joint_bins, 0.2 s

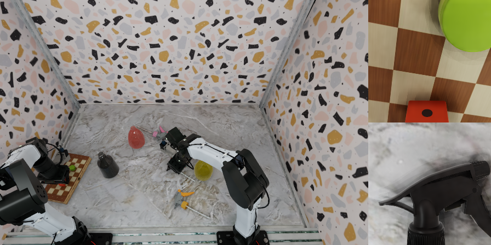R joints 39 107 75 -44 -4 -13, 301 -48 56, 16 21 -96, 79 -62 0, 53. L joints 34 96 61 -57 -1 34, 230 457 51, -2 -1 -100, -1 -100 1, 43. Camera -129 -60 874, 65 -2 -76, -2 -100 1

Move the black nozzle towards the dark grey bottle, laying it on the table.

128 135 126 131 128 127 144 114 125 150 110 128 118 165
